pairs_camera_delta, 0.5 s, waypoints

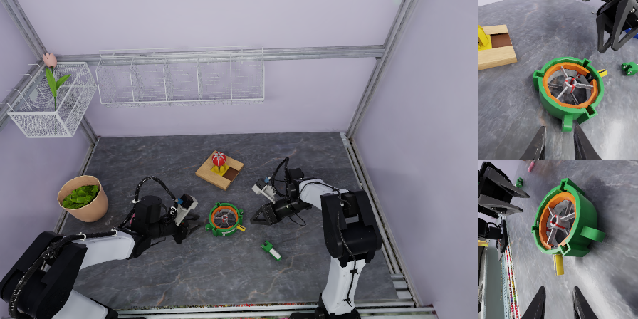R 51 201 899, -83 43 34, 39 1 92, 28. L -135 202 892, 76 -2 65, 54 57 -62, 29. Camera 888, -1 -63 -78

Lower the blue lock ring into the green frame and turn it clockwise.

R: position x=+153 y=+33 z=-11 rotation rx=-10.5 ry=+43.3 rz=-3.0 grip=+1 | L: position x=+11 y=-64 z=-46 rotation rx=-42.9 ry=+28.6 rz=-29.7 grip=+1
